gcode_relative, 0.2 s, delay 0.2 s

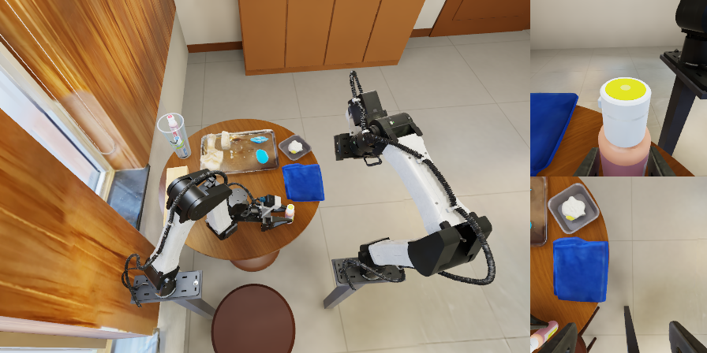R 284 -262 249, 47 0 -88, 0 -100 0, 69. L 187 -82 46, -8 -99 -12, -100 8 0, 36. Camera -193 2 900, 53 -2 -85, -7 -100 -3

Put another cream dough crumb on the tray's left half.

T1 G91 G1 X0.0 Y0.0 Z0.0 A0.0 B0.0 C0.0 S69.5
T2 G91 G1 X1.4 Y18.1 Z5.1 A0.0 B0.0 C0.0 S55.9
